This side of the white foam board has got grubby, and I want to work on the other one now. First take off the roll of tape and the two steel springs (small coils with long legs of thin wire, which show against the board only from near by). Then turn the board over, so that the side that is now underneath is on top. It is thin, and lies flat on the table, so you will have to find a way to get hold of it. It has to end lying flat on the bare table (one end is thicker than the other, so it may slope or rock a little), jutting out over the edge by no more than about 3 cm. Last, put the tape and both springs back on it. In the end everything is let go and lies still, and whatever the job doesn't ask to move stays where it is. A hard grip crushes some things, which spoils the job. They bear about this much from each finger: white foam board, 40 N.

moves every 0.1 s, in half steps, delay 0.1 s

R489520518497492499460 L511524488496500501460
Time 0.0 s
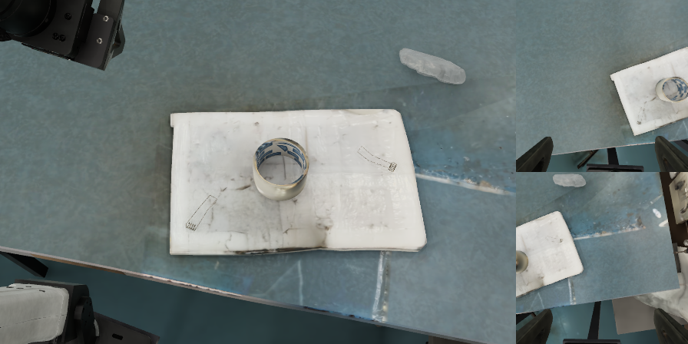C564 R591605294519589542594496467094 L457605335514588545595501470094

R478542536493484498460 L523550474494502502460
R476548541493480498460 L526552471494502502460
R476552550494478496477 L526546471498498501477
R479552553495476491487 L526542477503496501488
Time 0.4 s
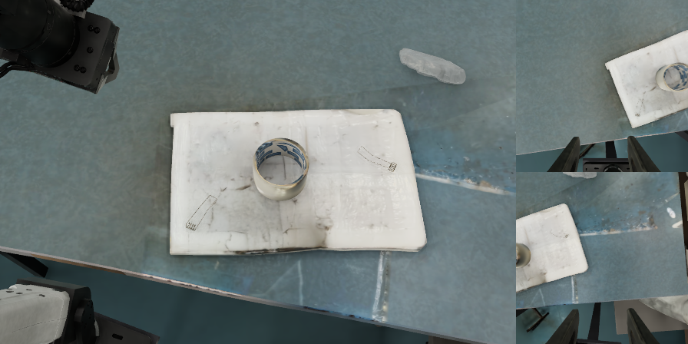C564 R587611298514591540597496475040 L460614331513592538594500467039

R475558559493472490500 L531554471500496500500
R486542547495480491500 L522534483
R489542545495480491500 L520534485502494499500
R486544547497476490500 L524540484502494499500
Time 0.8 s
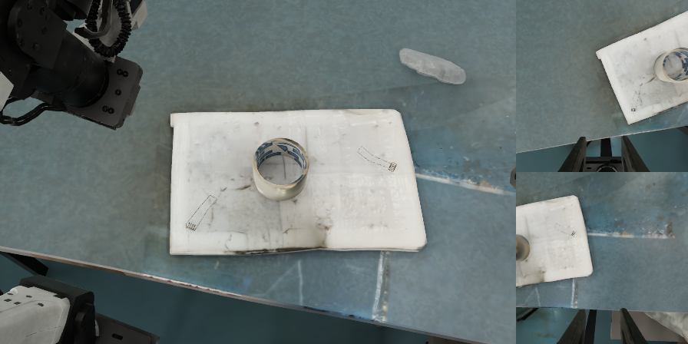C564 R583619306510592538599494487032 L464623326512593534594500465032

R477556552493470492500 L531558473498496501500
R482546542493476492500 L521540481
R484544541493476492500 L520538485500494500500
R484544541495474491500 L522544484500494500500
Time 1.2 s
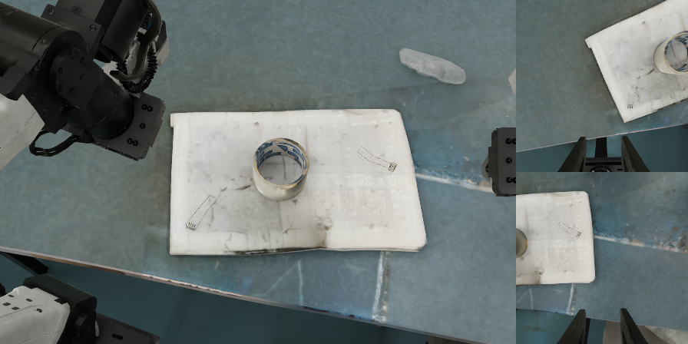C564 R579626313507593535600492500032 L468633321510595529593501464032

R479554545493470492500 L529560474496496501500
R483546533493478492500 L521542481
R483546533493476492500 L520540485497494499500
R483544533493474492500 L523546486497494499500
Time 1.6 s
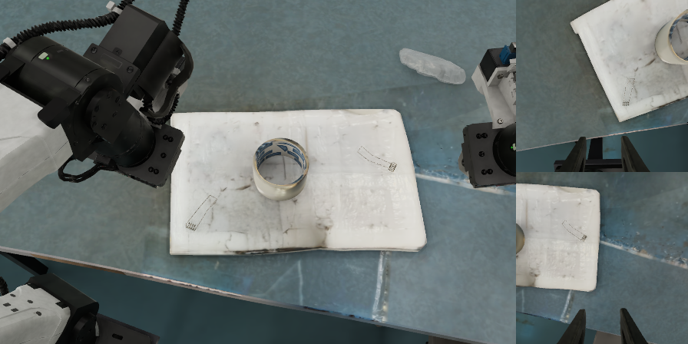C564 R576633319505594533599490512032 L472642316508597524593501463032

R479552538491468492500 L528564476492498502500
R484544528491476492500 L522548483494496502500
R484540528491474492500 L521552487490496503500
R484536528493472492500 L521558487489496504500
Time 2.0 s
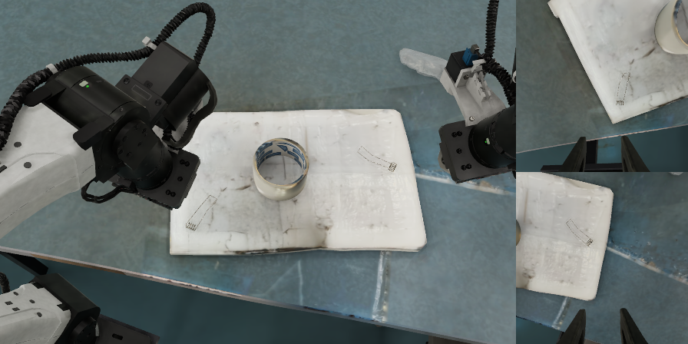C564 R573641324503596529596489525032 L476651312507598520592501462032

R481544533491468492500 L524576477483498506500
R486530530494476494500 L519556481489498504500
R487526531496474493500 L519556486484498503500
R486522536496470493500 L519562488480500504500
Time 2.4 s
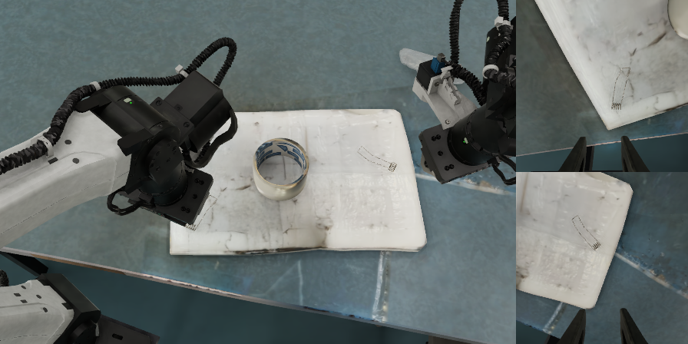C564 R571648327501597523592490537032 L478661309503599512592502461032

R485528538495466491500 L517578482473502507500
R481542538491460490500 L513556481478502503500
R480548536488454489500 L512526486489500497500
R481548533486450490500 L512504492496500495500
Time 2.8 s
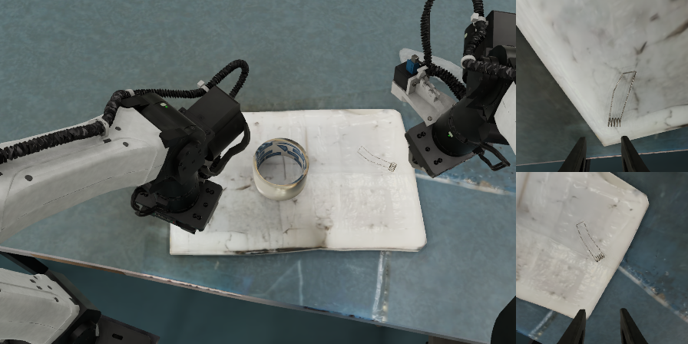C564 R568654332500598520585490552032 L479670309498600502592503461032

R484544528486450490500 L507500489
R491530518489462491500 L502502487493500498500
R492524509489464493500 L501502485493500498500
R494520506489466493500 L500500485494500500500
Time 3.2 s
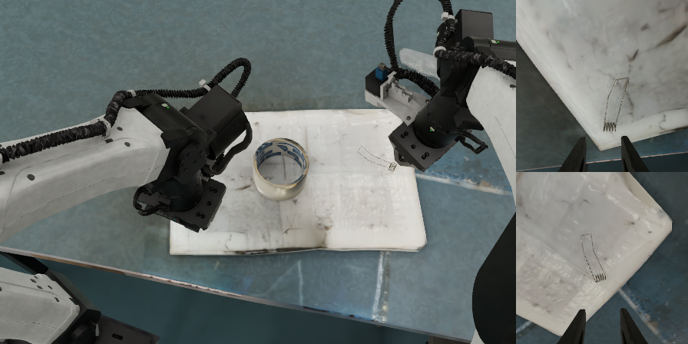C564 R566662338500599515572490569032 L481671309500600503592501460032

R493522504487466494500 L498500488
R491520499487472494500 L497500490
R491520492486474494500 L494500494
R494518487484474495500 L494500494
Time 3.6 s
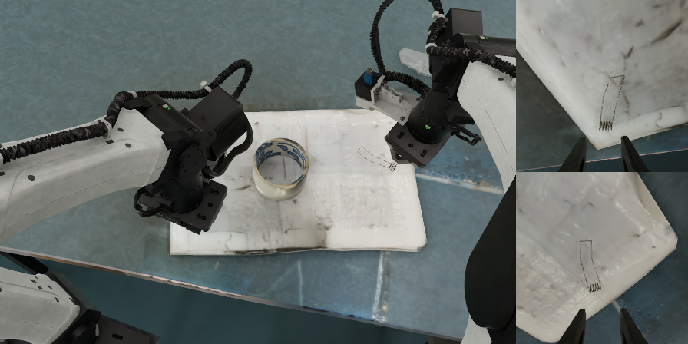C564 R565665341500599514562489578032 L481671308501600502592500460032

R494518489484472495500 L494500494
R493520485481472493500 L494500496
R493516483482478495500 L494500496
R492510482484484497500 L497500497
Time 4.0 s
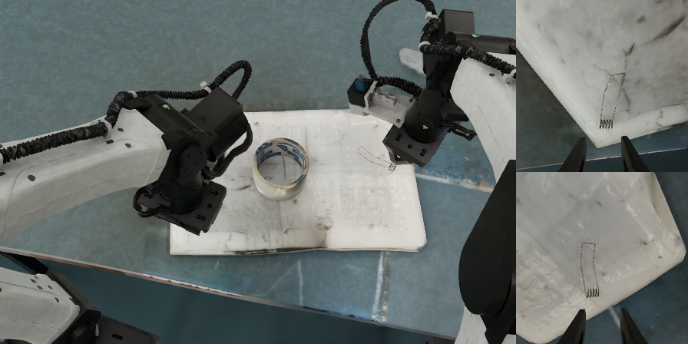C564 R565667342501599511553490584032 L481671308500600501592500460032

R494506481487490498500
R496504480489492497500
R496504480489494497500
R496504480489496497500
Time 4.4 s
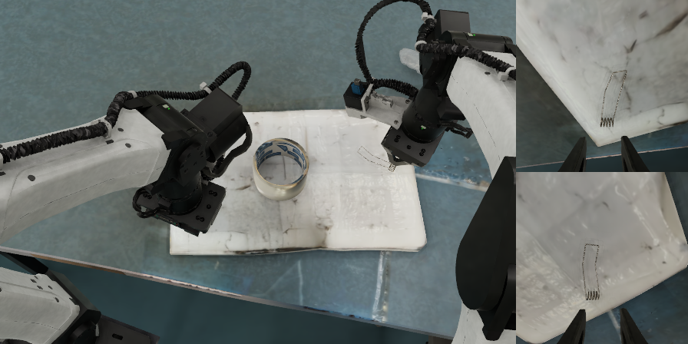C564 R564668342501600510549491587032 L481671307500600500592500460032

R494502483489496499500
R496502489491498499500
R498502494
R501502496
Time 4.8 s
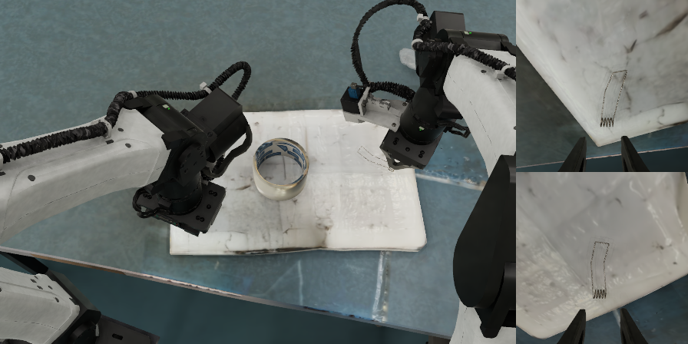C564 R564668340502600506547494588032 L481671307500600500592500460032

hold
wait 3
R500510500 L501510502
R498518501 L503518501500498500500
R498526501500498500500 L505524503
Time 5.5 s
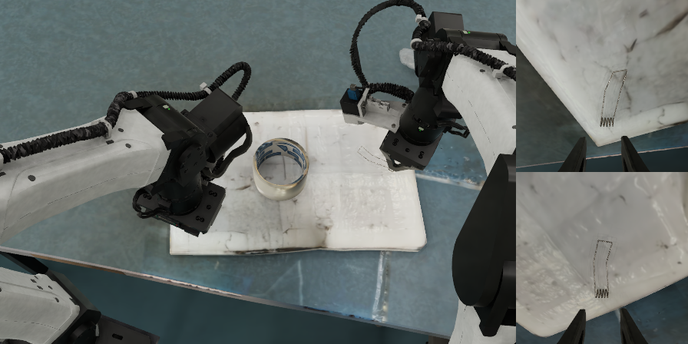C564 R564669340502600504547495588032 L480671307499600500592500461032

R498526501 L509520508
R498528501 L514520512505496496500
R498530501 L515520514506496494500
R498532501 L515522514506496494500
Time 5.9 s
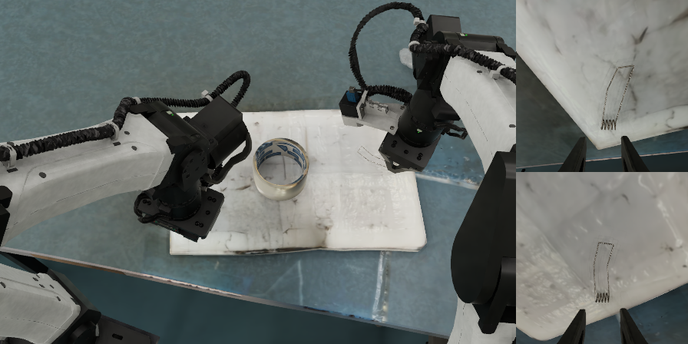C564 R564670340502600504547496588032 L480674306498600498592501461032

R498534501 L516522516505496496500
R499530503 L518520515507496496500
R499524504 L516514516506498494500
R497518503 L513508515506498494500
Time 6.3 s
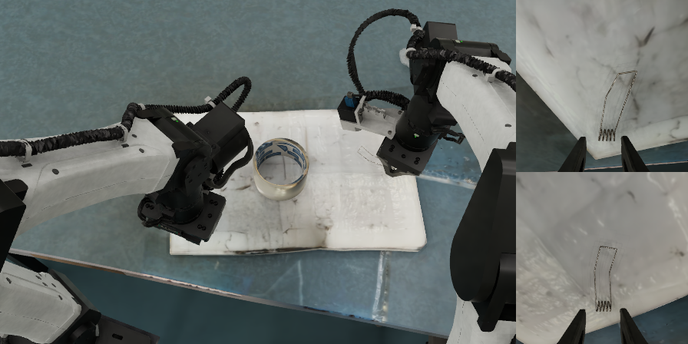C564 R564673339502600503547496588032 L480676305498600498593501463032

R499516503 L512506517505500496500
R498516501 L511504515505500496500
R498514501 L511504515505500496500
R498512501 L511502515507500496500
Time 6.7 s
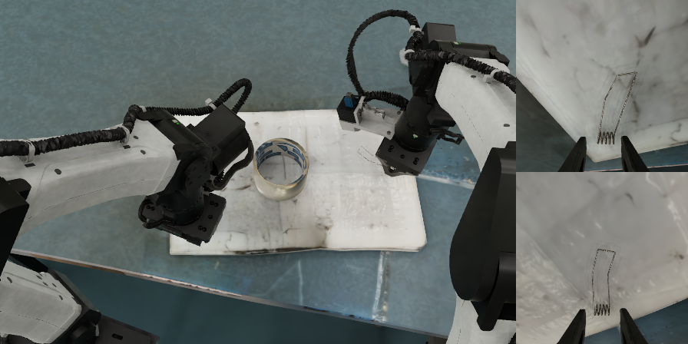C564 R564674340502600504547496588032 L481677305498600498593501463032

R499506503 L511502513505500496500
R501504502 L507502510
L504502507
L502500506
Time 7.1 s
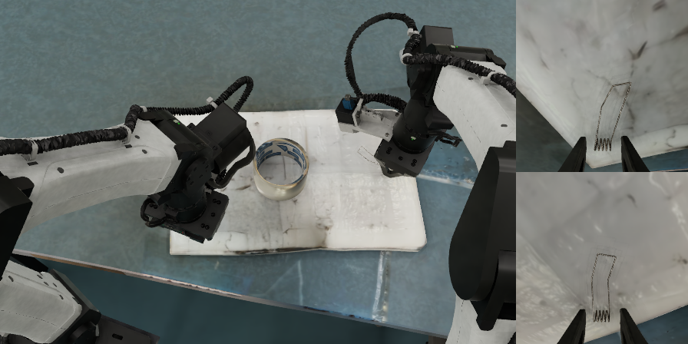C564 R563675340502600505546495588032 L482677307500600500593500463032

hold
hold
R501500497500498500476 L501500502500500500475
R499500498500498500476 L501498502500500500475
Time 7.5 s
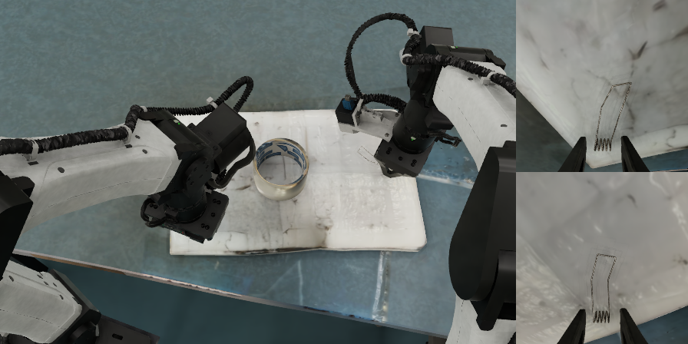C564 R563675340502600505546495589026 L482677307500600500593500463026

R499498498500500500489 L500500500500500500489
hold
R504480501 L499482511
R507464502500506500500 L496464520
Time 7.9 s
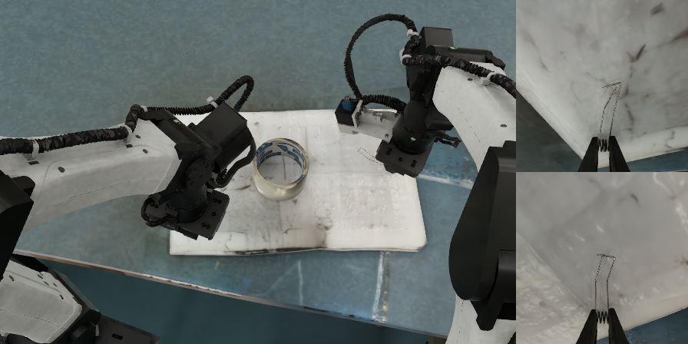C564 R563675340502600505546495589011 L482677307500600500593500463011

R511458503500516500500 L492454547
R514452506501526502500 L483450564
R516454505503532501500 L477460558495504504500
R518458503501538502500 L474470557494508506500
